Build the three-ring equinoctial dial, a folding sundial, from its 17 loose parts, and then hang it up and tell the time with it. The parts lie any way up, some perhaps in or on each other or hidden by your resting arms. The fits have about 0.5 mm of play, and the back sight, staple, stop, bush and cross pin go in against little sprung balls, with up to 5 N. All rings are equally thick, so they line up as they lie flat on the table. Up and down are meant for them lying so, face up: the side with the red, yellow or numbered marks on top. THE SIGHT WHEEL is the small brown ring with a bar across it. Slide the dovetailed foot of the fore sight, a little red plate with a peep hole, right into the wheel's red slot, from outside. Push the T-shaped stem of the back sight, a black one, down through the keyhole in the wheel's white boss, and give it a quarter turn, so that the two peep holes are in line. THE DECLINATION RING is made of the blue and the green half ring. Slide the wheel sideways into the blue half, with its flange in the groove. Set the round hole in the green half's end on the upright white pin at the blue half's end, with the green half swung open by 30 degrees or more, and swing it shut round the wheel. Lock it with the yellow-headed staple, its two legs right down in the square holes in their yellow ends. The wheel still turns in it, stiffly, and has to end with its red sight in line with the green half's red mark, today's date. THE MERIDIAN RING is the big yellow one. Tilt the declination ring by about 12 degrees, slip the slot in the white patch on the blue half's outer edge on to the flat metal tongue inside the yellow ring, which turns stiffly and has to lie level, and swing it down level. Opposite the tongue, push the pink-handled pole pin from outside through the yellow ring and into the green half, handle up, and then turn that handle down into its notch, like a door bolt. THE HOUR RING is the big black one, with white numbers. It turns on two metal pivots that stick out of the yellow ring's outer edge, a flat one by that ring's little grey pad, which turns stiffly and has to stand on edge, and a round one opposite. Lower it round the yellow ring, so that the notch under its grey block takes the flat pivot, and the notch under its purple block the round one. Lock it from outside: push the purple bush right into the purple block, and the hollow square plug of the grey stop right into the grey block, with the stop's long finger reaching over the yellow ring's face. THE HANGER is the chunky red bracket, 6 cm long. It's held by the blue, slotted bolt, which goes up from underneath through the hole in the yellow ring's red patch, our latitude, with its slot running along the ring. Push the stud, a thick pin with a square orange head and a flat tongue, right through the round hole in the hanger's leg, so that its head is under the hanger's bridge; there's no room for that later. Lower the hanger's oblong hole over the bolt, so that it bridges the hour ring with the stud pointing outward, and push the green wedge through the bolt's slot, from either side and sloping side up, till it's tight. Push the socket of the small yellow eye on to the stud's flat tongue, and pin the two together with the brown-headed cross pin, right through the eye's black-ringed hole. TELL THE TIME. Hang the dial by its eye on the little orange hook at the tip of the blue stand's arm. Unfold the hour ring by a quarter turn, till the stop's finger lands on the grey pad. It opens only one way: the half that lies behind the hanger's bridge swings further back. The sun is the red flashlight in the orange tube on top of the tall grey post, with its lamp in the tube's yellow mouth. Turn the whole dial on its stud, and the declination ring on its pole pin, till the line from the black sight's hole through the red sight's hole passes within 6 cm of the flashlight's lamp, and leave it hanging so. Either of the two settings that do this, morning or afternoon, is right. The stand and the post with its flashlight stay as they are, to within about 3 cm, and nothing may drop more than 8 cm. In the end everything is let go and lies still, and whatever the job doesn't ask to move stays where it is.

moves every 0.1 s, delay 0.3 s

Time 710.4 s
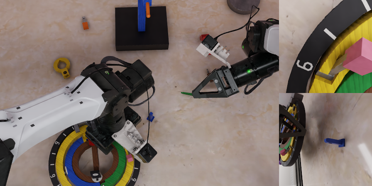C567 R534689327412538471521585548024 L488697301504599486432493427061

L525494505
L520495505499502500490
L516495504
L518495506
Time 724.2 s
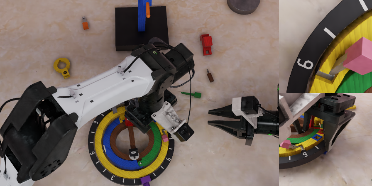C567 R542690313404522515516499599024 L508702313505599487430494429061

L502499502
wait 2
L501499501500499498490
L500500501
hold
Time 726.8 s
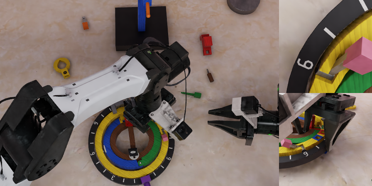C567 R542690313404522515516499599024 L508702313509599486430496428061

L498500500
hold
hold
hold
hold
hold
hold
hold
L500500501
L501501501
L501501502
L501502502
L501502502
L501502502
L501502502
L501502502
L501502502
L501501502
L501501501
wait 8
L500502500
L500502500
L500503499
L500504499
L501505498
L501505497
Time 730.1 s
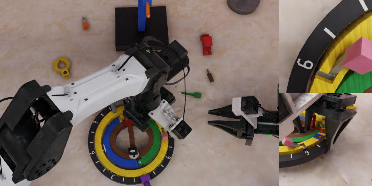C567 R542690313404522515516499599024 L508702314510599486430497428061

L500505497
L500505497
L500505497
L499505496
L499505496
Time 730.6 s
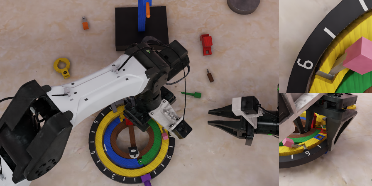C567 R542690313404522515516499599024 L509702314510599487430498428061

L499504497
L498504497
L498504498
L498503498
L498503498
L498503498
L498503498
L498503498
L498503498
L498503498
L498503498
L498503498
L498502498
L498502498
L498502498
L498502497
L498502496
L498502496
L497502495
L497502495
L497502495
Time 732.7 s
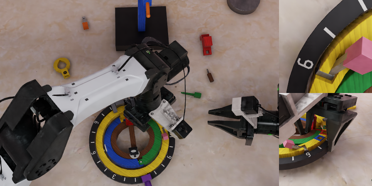C567 R542690313404522515516499599024 L509703314511599487431498428061

L497502495
L497502495
L497502495
L497502495
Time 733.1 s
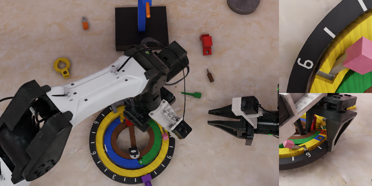C567 R542690313404522515516499599024 L509703314511599487431499428061

L497502495
L497502495
L498501495
L497501495
L497501495
L497501496
L497501496
L497502495
L497502495
L496502495
L496502495
L497501496
L498501498
hold
L504500507502500498490
L507496512504500497490
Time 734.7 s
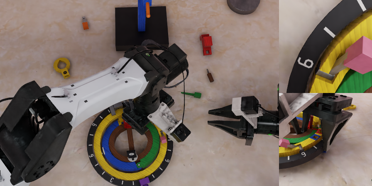C567 R542690313404522515516499599024 L508703312510598485431496428061

L508494512504500496490
L509492511505501496490
L508492510504501496490
L506492507503501497490
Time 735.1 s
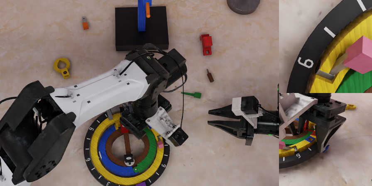C567 R542690313404522515516499599024 L506705310506598482431491429061

L503494504
L501496501
L499497500
L499497500
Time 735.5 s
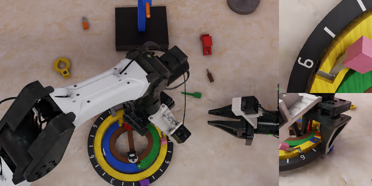C567 R542690313404522515516499599024 L508704312509598485430495428061

L499497500
L499498500
L499498500
L499498500
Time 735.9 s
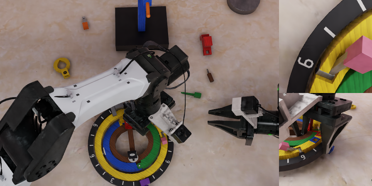C567 R542690313404522515516499599024 L508704312509598485430496429061

L499498500
L499498500
L499498500
L499498500
L498492500
L497486500500499501490
L498481501
L499476503501500499490
L489479504
L478483504501501498490
L465490502
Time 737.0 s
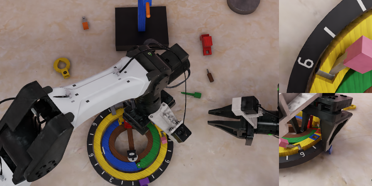C567 R542690313404522515516499599024 L508702312508598485430495429061

L457499499
L459505498499502500490
L462508500
L462508502500503499490
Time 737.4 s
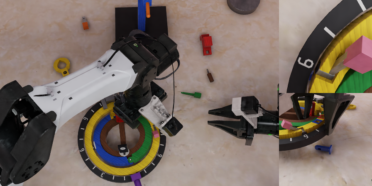C567 R542690313404522515516499599024 L503697314510599486430497429061

L461508502500503499490
L459507502500503499490
L458507501500503499490
L458508500500503499490
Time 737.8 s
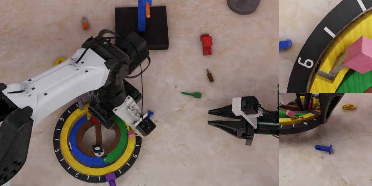C567 R542690313404522515516499599024 L487699314509598484430494428061

L457508500500503499490
L459509500
L463508500
L471512499500503500490
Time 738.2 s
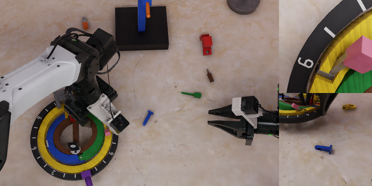C567 R542690313404522515516499599024 L472700316510598483431494428061

L478515498
L484516497
L490516497499502501490
L494516497
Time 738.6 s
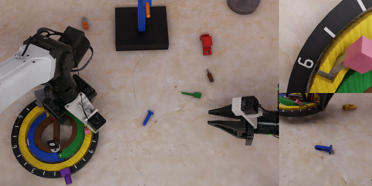C567 R542690313404522515516499599024 L461702317511598483431495428061

L496517496
L496517493497500502490
L496518493497500502490
L496519493496500502490
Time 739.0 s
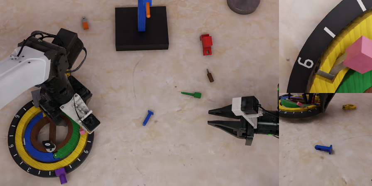C567 R542690313404522515516499599024 L459705318511598484430497429061

L496519492496500502490
L496520492495500502490
L496521491495500503490
L496520491495500503490
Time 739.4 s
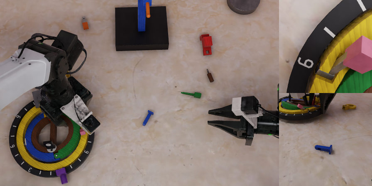C567 R542690313404522515516499599024 L459706318512598486429498429061

L495520491495500503490
L495520491495500503490
L495520491495500503490
L496520491495500503490
L496520491495500503490
L496519491495500502490
L495517492496499502490
L494515492496499502490
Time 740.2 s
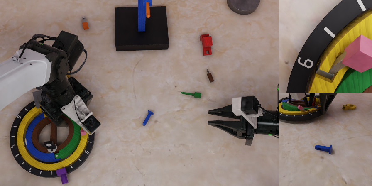C567 R542690313404522515516499599024 L459707318512598485429498429061

L494514492496499503490
L494512493496499503490
L494512493496499503490
L493512493496500503490
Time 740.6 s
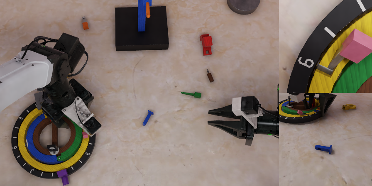C567 R542690313404522515516499599024 L459708318512598485429498430061

L493512493496500503490
L493512493496499503490
L493512493496499503490
L493512493496499503490
L493511493496499503490
L494511494497499503490
L493511494497499503490
L494511494497500503490
L494511494497500503490
L494511494497499503490
L494510494497499503490
L494510494497499503490
L494511493496500503490
L494511494497500503490
L494510494497500503490
L494510494497499503520
L494510494497499503520
L495508495497499502514
L499505499
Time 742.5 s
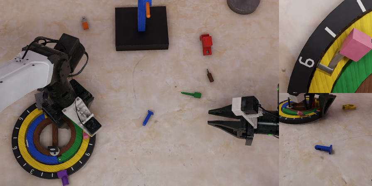C567 R542690313404522515516499599024 L459709317512598484429497430064

L499505500
L499506500
L498499500
L497492500
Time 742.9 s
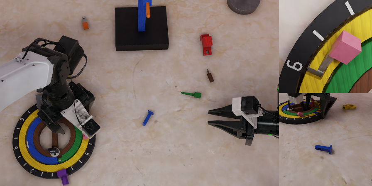C567 R542690313404522515516499599024 L458710316511598482429495429080

L496484501
L495477501498500502500
L494464505
L496454508500501500500
L497454508502501499500
L499457507503501498500
L500465503503501498500
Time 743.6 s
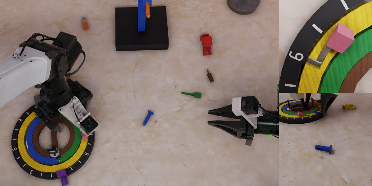C567 R542690313404522515516499599024 L456706317509598480430492429080

L502471503504501498500
L502477503504501498500
L503479504505501498500
L504479506505501497500
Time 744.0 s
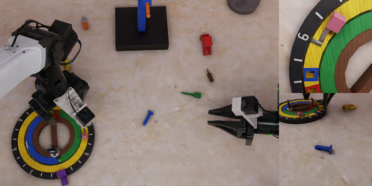C567 R542690313404522515516499599024 L455700318508597478430490429080

L505479506506501497500
L504482506505501497500
L503489503503500498500
L503496500
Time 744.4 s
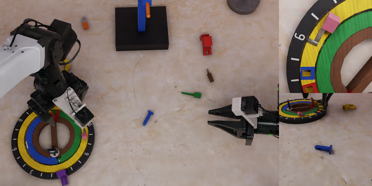C567 R542690313404522515516499599024 L455699318507597478430489429080

L502501499
L502501499
L502501500
L502501500
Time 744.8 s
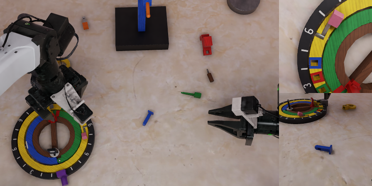C567 R542690313404522515516499599024 L455694320509598482430494429080

L502501500
L502501500
L502501500
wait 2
R490502500501502497500
R480503501502505493500
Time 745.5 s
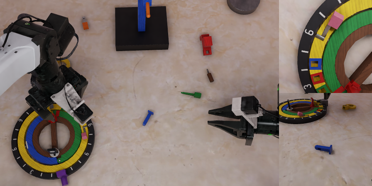C567 R542690313404522515516499599024 L456694319510598482430494429080

R468501498504508491500
R464496505506511491500
R463493511507514493500
R463490514508516494500
R463488514509516495500
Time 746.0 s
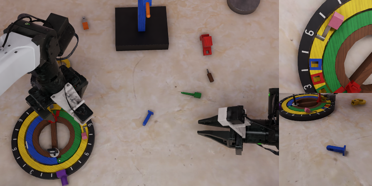C567 R535692306405528514515500599024 L456694319510598482430494429080

R463486512509517495500
R476487515508516498500
R476488512507516498500
R474490509507515497500
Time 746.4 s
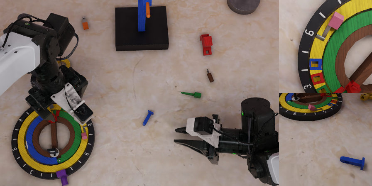C567 R521693302409537518518496598024 L456694319510598482430494429080

R463490501507513496500
R473487508508512498500
R473485512508514499500
R470486511508514498500
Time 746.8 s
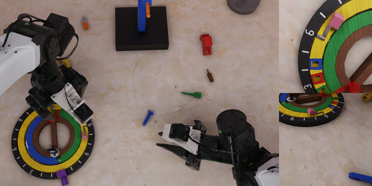C567 R511694298413543524523492597024 L456694319510598482430494429080

R461487501507512497500
R471490506506512498500
R473493507505513497500
R471494505505513496500
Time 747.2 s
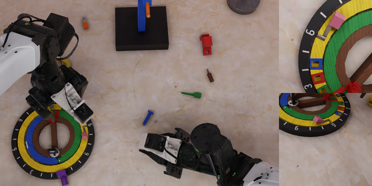C567 R501692295417547530526486595024 L456694320510598482430494429080

R461492499506512496500
R470491502505511498500
R473492505505511499500
R476493504504511499500
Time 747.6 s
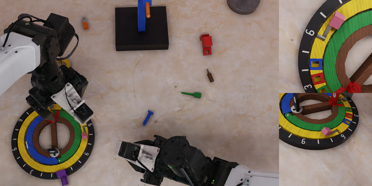C567 R490692292421551535529481594024 L456694320510598482430494429080

R472492502504509499500
R473490500504508500500
R478490503504508501500
R486493505504507502500
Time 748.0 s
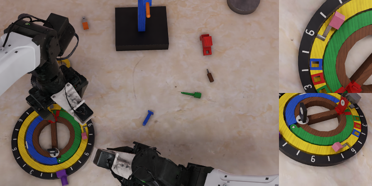C567 R481692289426554539531476592024 L456694320510598482430494429080

R488493505503506502500
R487492505503506503500
R484490503503505504500
R483489502503505504500
